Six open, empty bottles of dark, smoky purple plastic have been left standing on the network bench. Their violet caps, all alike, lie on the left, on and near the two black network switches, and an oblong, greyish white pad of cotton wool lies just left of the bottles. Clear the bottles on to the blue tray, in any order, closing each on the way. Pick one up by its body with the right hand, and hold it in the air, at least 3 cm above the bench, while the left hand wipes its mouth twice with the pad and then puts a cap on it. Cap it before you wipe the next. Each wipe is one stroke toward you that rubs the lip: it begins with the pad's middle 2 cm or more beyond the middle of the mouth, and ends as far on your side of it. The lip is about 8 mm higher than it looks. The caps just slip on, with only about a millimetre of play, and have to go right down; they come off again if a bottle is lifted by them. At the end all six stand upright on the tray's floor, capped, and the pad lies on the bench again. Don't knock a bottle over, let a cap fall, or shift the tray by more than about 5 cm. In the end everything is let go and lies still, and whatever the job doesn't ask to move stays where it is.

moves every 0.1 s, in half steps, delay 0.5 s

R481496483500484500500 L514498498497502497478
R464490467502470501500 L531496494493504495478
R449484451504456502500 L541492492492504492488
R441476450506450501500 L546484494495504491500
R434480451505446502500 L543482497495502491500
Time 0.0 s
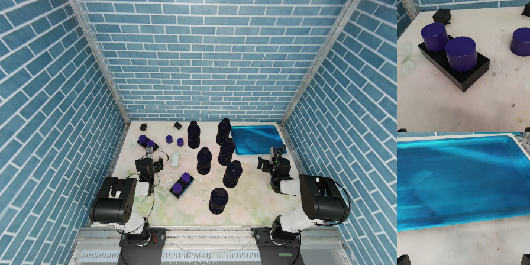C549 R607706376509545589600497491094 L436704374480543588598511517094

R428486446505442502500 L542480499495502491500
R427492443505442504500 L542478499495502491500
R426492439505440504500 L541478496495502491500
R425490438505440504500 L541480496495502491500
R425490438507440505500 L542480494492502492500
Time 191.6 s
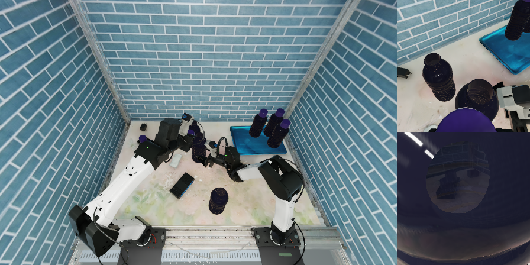C549 R506687375415513550551501586073 L496642366542553574587500451046

L509488504507500494490
L507488503505500493490
L504492502
L500492500
L500496500
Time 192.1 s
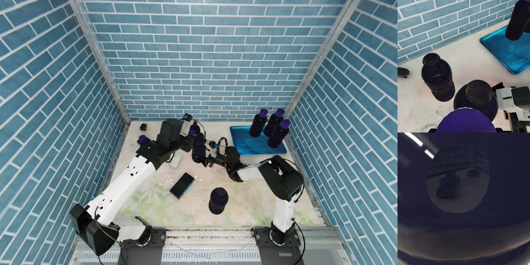C549 R506687375415513550551501586073 L496642367541553574587500451046

hold
hold
hold
hold
hold
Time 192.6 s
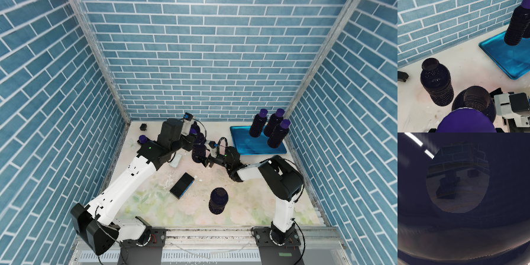C549 R506687375415513550551501586073 L497641367542550576588499452046

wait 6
L511508509
L525516522
L535526531
L542536534
L535534529
L530528522
L522522519
L519520517
L519520517
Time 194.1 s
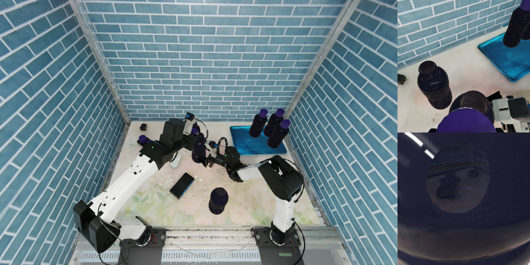C549 R506687375415513550551501586073 L500642369543550575587499451046

L517518516
L519518517
L519518517
L518514519
L518512519
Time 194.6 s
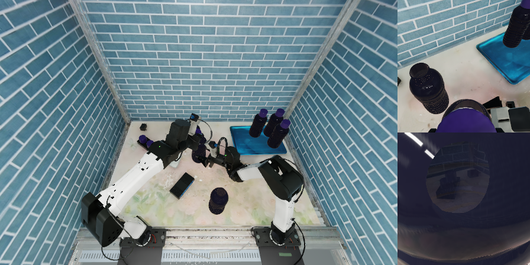C549 R506687375415513550551501586073 L504646372543549576587499451046

L516508518
L516508518
R499496497 L516508518494500504490
R499494497 L514508517490500509490
R497494497 L513508515484500511490
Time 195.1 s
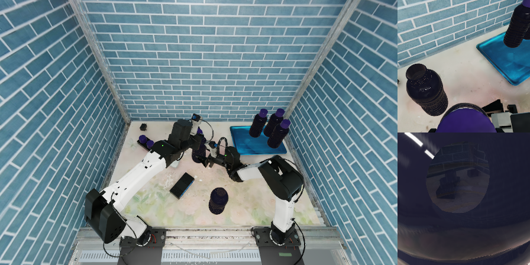C549 R506687375415514550551501586073 L505648374543550576587499451046

R499494497 L509510509482500512490
R497494497 L507512505479500513490
R497496497 L505514504479500513490
R497496497 L505514502479500513490
R497496497 L504516502477500512490
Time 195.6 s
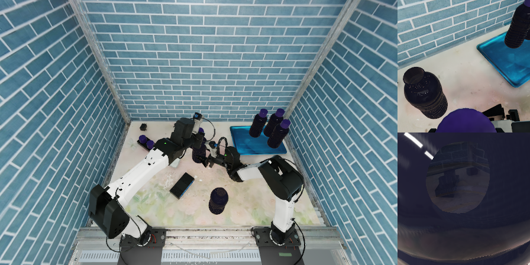C549 R506688375415514551551502586073 L507648376542551575588499452046

R497498497 L504516502477502512490
L502518501479502513490
L501518498482500512490
L500520496483500510490
L498524495486500507490
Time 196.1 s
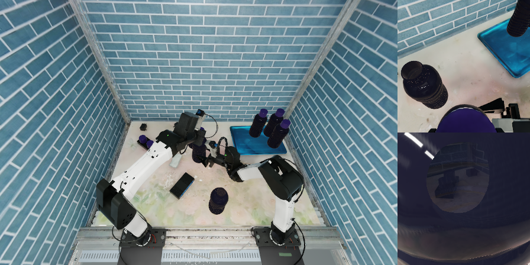C549 R506688375415514551552501586073 L507649377538561569588500452046

L498528495489500506490
L500532496491502505490
L502538496491502505490
L501540498491500505490
L503532499495500502490
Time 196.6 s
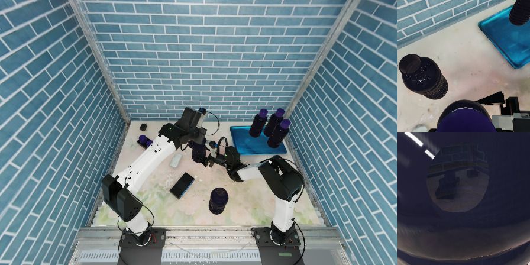C549 R506687375415513550551501586073 L507649377535568564588500452046

R505502504 L504520502
R505502504 L503518503
R505502504 L503510503
R505502504 L503504503
R503502503 L504504502
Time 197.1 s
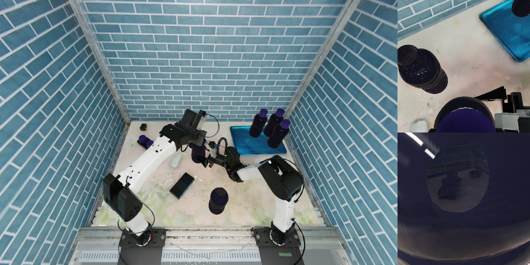C549 R506687375414513549550500587073 L507653376533571562588500452046

R504502502 L504504502
R504502502 L504504502
R504502502 L504504502
L504504502
L502504501
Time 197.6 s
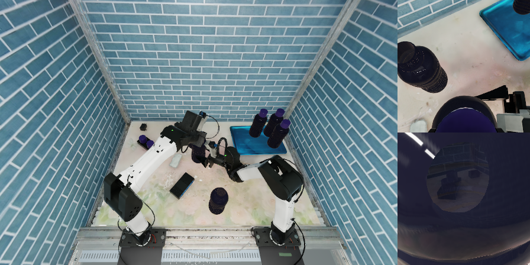C549 R506687375414513550550500586073 L507655376533572561588500452046

L502504501
L502504501
L502504501
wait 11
L500498500500502500514
L500498500500502500513
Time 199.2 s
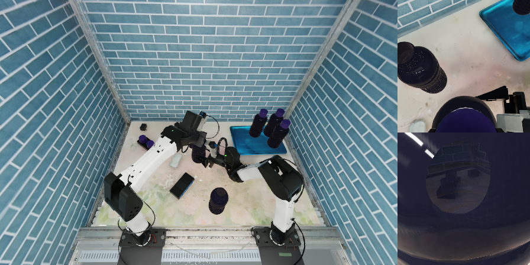C549 R506687375414513550551501586073 L507655376533572561588500452046

L498482495500502500512
L493468490
L489454486
L486448483
R513498515500510500490 L476460474498498504515
R526496529502518501490 L472470466496498505515
R544496548502532501490 L459484454496498505508
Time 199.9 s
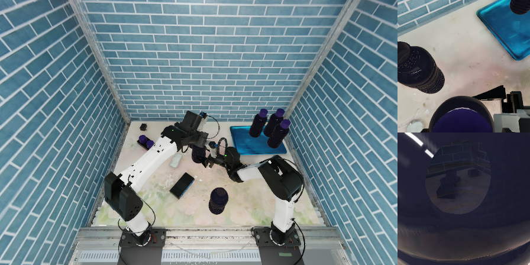C549 R506687375414513550551501586073 L508655376535572560587499451058

R560492562502540501490 L450480445
R571490571502548501490 L440488443504496502500
R574486574502550501490 L438504448
R575484573503552503490 L439524464504496502500
R575482573503552503490 L447530481506496501500
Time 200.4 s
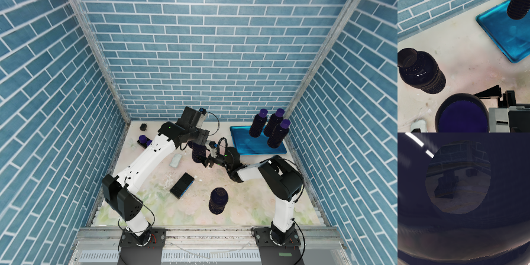C549 R507688376416514553553501585073 L507649374535571561587499451072

R576480575503552503490 L453530488509498500500
R577478578505552504490 L457526494512498497500
R576476580505554504490 L460522497512498497500
R576478580505554504490 L462522501512498497500
R578490576503554503490 L465524504514500498500
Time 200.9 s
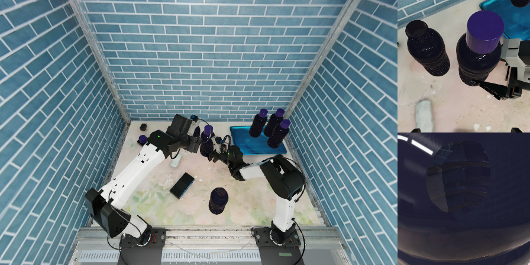C549 R519689388434516573574500567073 L497652365534573560588498453072

R580502575499554502490 L465528504514500498500
R584512572497554501490 L467530505514500498500
R585512570497554501490 L468526508514500498500
R584510568500554500490 L470526509514500498500
R584510568500554500490 L468526508514500498500
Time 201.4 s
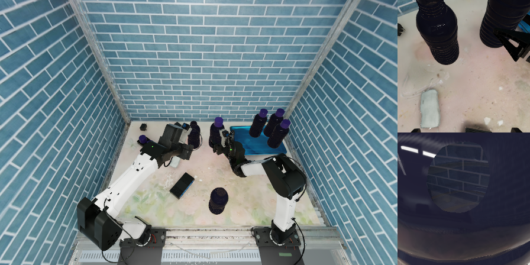C549 R532685400458513590591499542073 L489662364532572561589498455072

R585512566500554500490 L468526508514500498500
R585514564497556501490 L468528508514498498500
R589518561497556501490 L470528509514498498500
R589520557497554501490 L471528507514500498500
R591526551497552501490 L470526509516500498500
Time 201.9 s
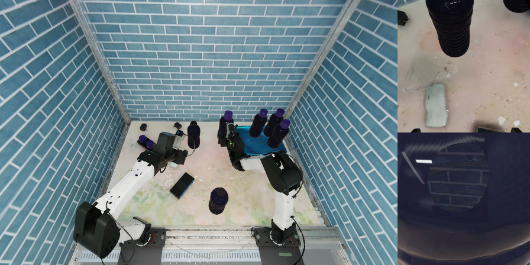C549 R546685412488513598599499513073 L482674364532571563590498457072

R593530548497550501490 L470526509516500498500
R592538543498546499490 L471526507516500498500
R586540538498542499490 L473524508516500498500
R563538526496532498490 L482510507513500499500
R543544517497522501490 L483508508513500499500
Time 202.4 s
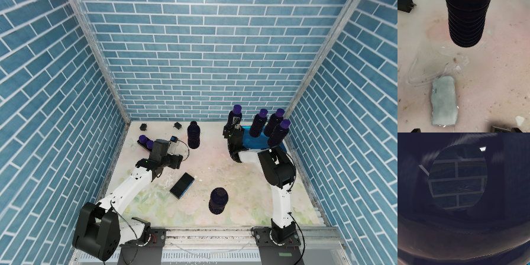C549 R561685424518512598598499482073 L475685365531570565592497460072

R526546511499516502490 L485508509513500501500
R519550511499512502490 L481518504510500502500
R517544510500510500490 L484518502505500502500
R516530509504508502490 L486516502505502502500
R513516510505508502490 L488514503506502501500
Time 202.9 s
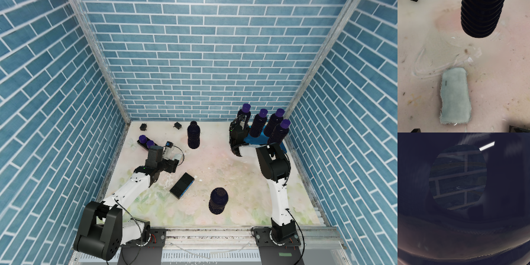C549 R575689431541512591591498459073 L470693365530567568592497462072

R511512509507508503490 L487516501
R509514509507506503490 L489516500
R508516508507506503490 L489514500505500502500
R508518506505506502490 L489514500
R508518506505506502490 L489512500
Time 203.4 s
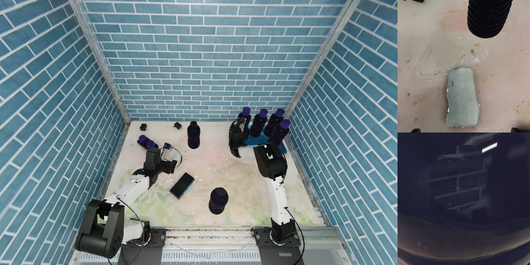C549 R577697432544515589590496456073 L467696366530564570593498463072

R510514507504506502490 L491508500
R510512507504506502490 L496502500
R508510506504506502490 L496502498
R508510506504506502490 L497504497
R508510506504506502490 L497504497
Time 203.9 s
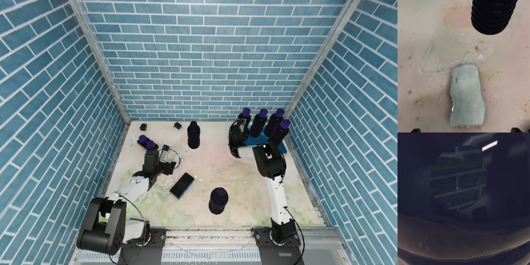C549 R577698432544514589590497456073 L465699366530563571593498463072

R508510506504506502490 L497504497
R508508506504504502490
R507504503
R504498502
hold
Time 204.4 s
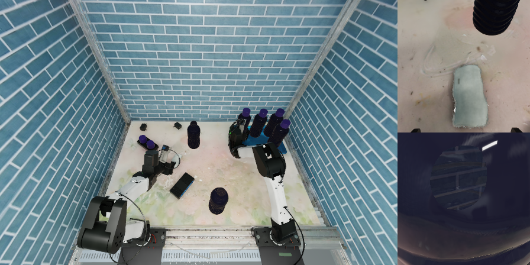C549 R578699432544514588590497456073 L465699366530563572593498463072

hold
hold
hold
hold
R498500499500500500522
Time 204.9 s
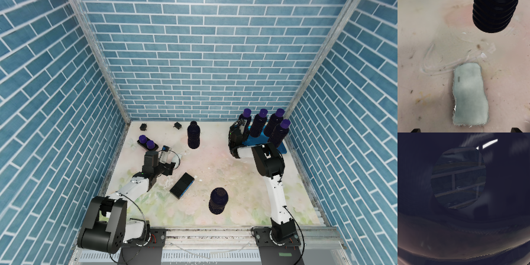C549 R579700433546513588588498453073 L465700366530563572593499462072

R498500499500500500522
R489492484498500499520
R483488470
R478476451493500501500
R467460435489500504500
R459424425485500509500
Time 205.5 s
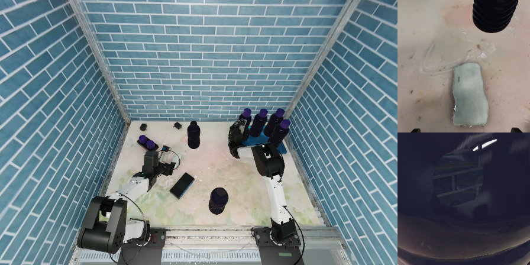C549 R579700433547513588588499453084 L465700366530563572593499462072

R458404418482500512500
R460414412477498512500
R462438409469498510500
R455480414468490503500
R446510419469482497500
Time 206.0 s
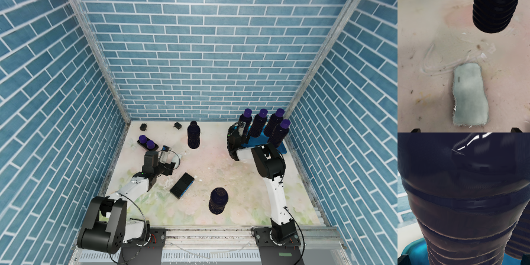C549 R576699427547516587588498453094 L465700366530563572593499462072

R438528429476472494500
R430532436481466494500
R423524446487462494500
R415510454493460497500
R412502457497456497500
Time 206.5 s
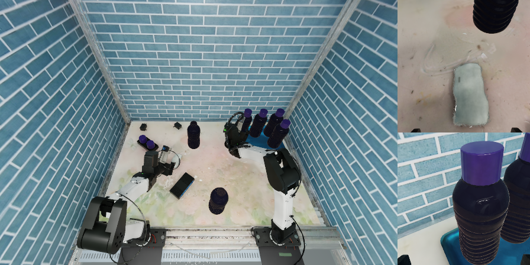C549 R564680415541525588590504457094 L465700366530563572593499463072

R411500458499456497500
R412502461501454498500
R411504463503454499500
R410506462505454498500
R408510461505454498500
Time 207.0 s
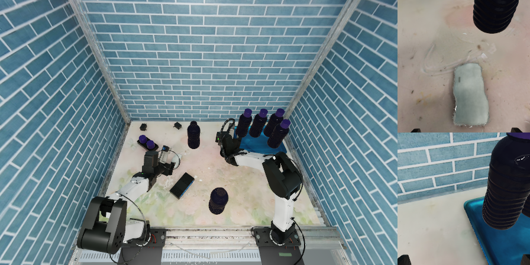C549 R550687405524533592597499475094 L465700366529563572593499463072

R405516462503454497500
R406528465502454496500
R412538467501458494500
R422540470501464494500
R433532473501468494500
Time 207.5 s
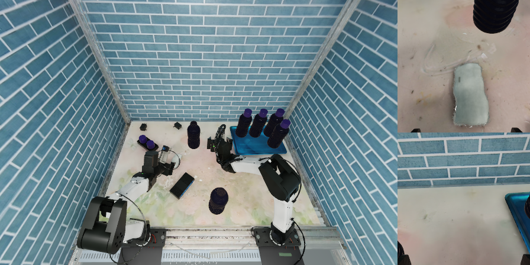C549 R533689400499531595600500500094 L465700366529563572593499463072

R454518480502476495500
R462510483502480496500
R463508484503484497500
R463512484502484496500
R463512484502484496500
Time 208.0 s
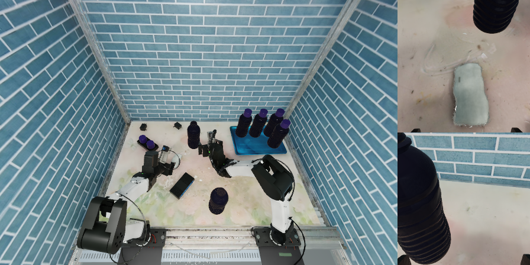C549 R517692395478529593597501523094 L465700366529563572593499463072

R467506485502486496500
R470502489503486497500
R468502488503486499500
R468504488503486499500
R474504489502488496500
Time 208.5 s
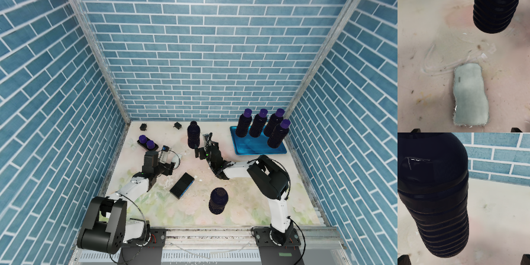C549 R511695393470528591595500531094 L465700366529563572593499463072

R481502489502490496500
R486498492502492496500
R488500492502494496500
R488500492502494496500
R488500492501494498500
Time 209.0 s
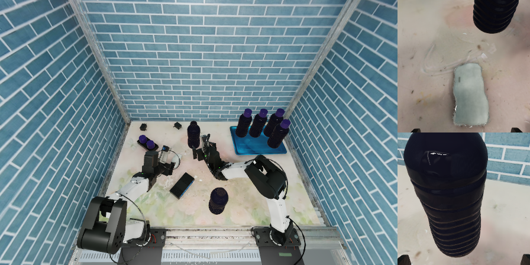C549 R507696393466527590594501535094 L465700366529563572593499463072

R490500493501494498500
R493502495
R497502497
hold
hold
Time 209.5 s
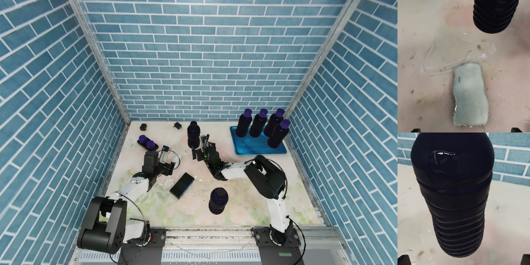C549 R506695392465527590593500537094 L465700366529563572593499463072

hold
hold
hold
hold
hold
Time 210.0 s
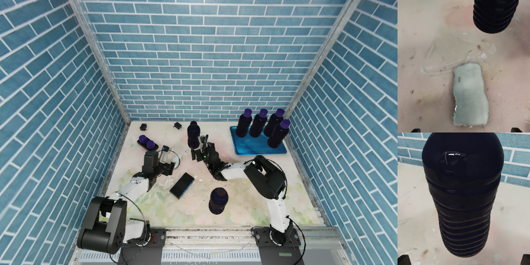C549 R505695391463526589592499539094 L465700366529563572593499463072

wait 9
R495510522505496502500 L510516517
R487516544511490505500 L520532535500496500500
R477520562515486506500 L529548548500492500500
R475502570518484508500 L534544552503492499500
R479474558519488511500 L526516551510492498500
R476460549519490511500 L518500554514492498500
R475462541516490509500 L515494555514494498500
R478470540514492508500 L516498553512496499500
R483480534511492505500 L515504544510498498500
R490484533509496504500 L514502537510500498500
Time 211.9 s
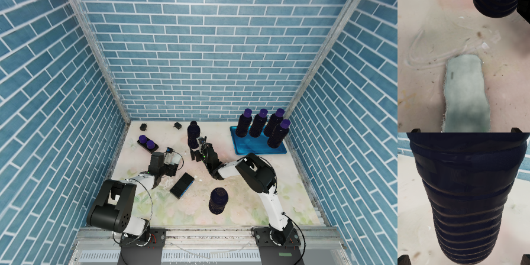C549 R503705398458525587590499544094 L468711368527568568594498465072

R493480532507498503500 L514502532509500500500
R493476530507498503500 L513498530507500499500
R493476530507498503500 L513500530507500499500
R493482530505498502500 L514502528507500499500
R496486529 L513504525507502499500
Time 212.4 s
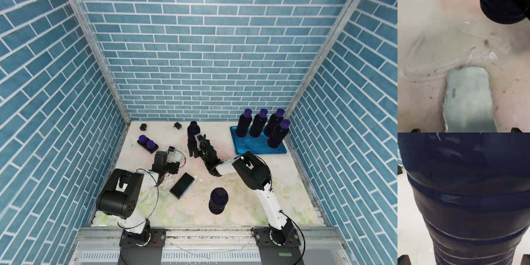C549 R498703403452518586587499548094 L469714374525566571595499468072

R499488522 L512500523505502498500
R501488518 L510492522507502499500
R502488516 L511490520505502498500
R502488516 L511492520
R502488516 L512492518
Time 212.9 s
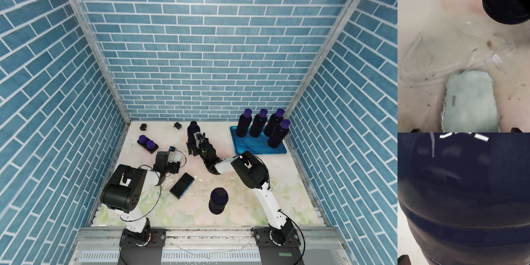C549 R496703407451515586587500550094 L470717376525565572595499468072

R502488514 L509494515
R503490512 L508498506
R503498508 L505500502
L504502500
hold
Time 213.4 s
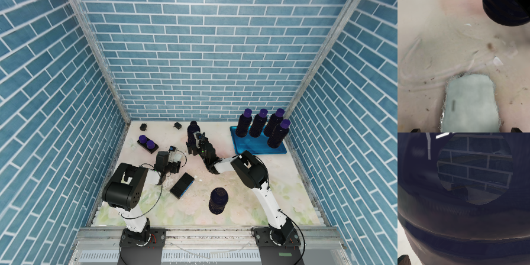C549 R496702407451514586587500550094 L470717377525564573595499468072

hold
hold
hold
hold
R500498500502500501460 L500500500500500500460
